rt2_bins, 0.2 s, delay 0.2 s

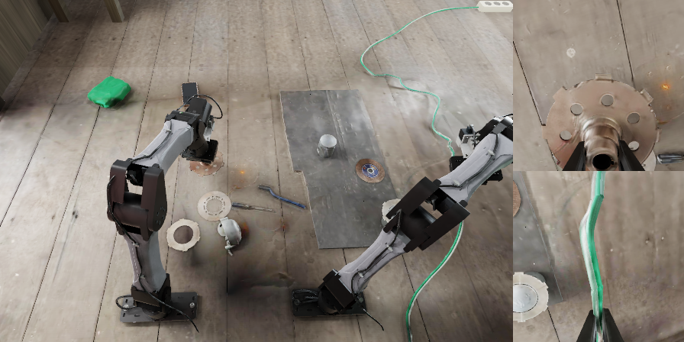R 257 -594 206, 17 -26 -95, -15 -96 23, 7. L 423 123 98, 27 -6 -96, -22 -98 0, 30. Camera -154 -9 891, 55 -3 -83, -3 -100 2

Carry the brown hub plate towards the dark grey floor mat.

0 122 116 121 124 130 133 255 131 115 127 129 128 121 255
